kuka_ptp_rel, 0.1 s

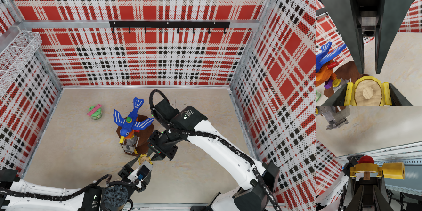R joints 44 84 88 -78 -29 77, 155 -42 247, -15 52 -84, -51 -77 -39, 16. L joints -89 72 32 25 -57 12, 147 -17 217, 85 -51 -13, -52 -76 -40, 55. Camera -124 -61 876, 64 -1 -77, -1 -100 1

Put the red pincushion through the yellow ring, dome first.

R: GRIP(15.1)
L: GRIP(14.1)
